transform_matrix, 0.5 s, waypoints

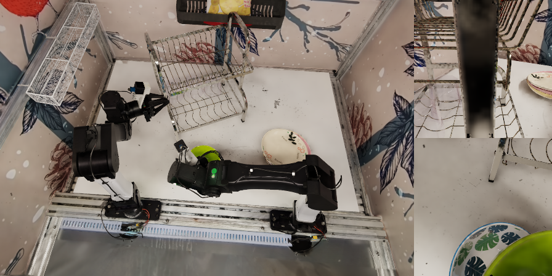R 133 104 157, 58 34 -74, 58 -81 9, 10. L 358 215 215, 44 -90 0, -90 -44 1, 18. Camera -176 32 951, 47 2 -88, 7 -100 1
right matrix: 0.564 0.583 0.584 0.133 0.483 -0.807 0.339 0.104 0.669 0.091 -0.738 0.157; gripper: 0.010
left matrix: 0.012 -0.900 0.435 0.358 0.002 -0.435 -0.900 0.215 1.000 0.012 -0.003 0.215; gripper: 0.018

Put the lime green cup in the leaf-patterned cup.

right matrix: 0.562 0.589 0.580 0.136 0.497 -0.801 0.332 0.131 0.660 0.102 -0.744 0.117; gripper: 0.000
left matrix: 0.015 -0.904 0.427 0.358 0.001 -0.427 -0.904 0.215 1.000 0.014 -0.006 0.215; gripper: 0.000
